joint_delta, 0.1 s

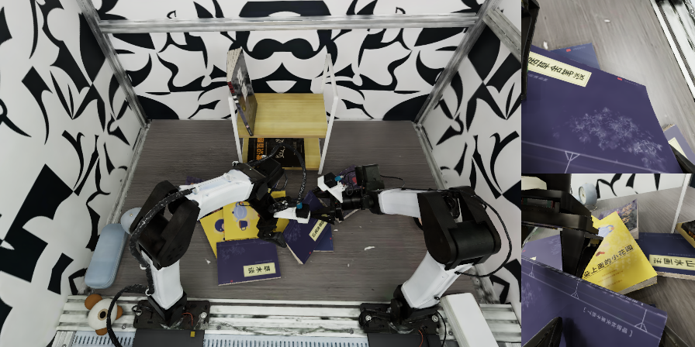R joints 12 101 44 2 -65 -45, 301 -88 94, 5 94 -34, 99 -10 -13, 71. L joints -40 106 74 -48 38 64, 218 -8 87, -29 -55 -78, -94 32 13, 88. Camera -122 45 873, 57 3 -82, 2 -100 -2

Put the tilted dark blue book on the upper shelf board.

R490496418712395589499 L524520520500617552490
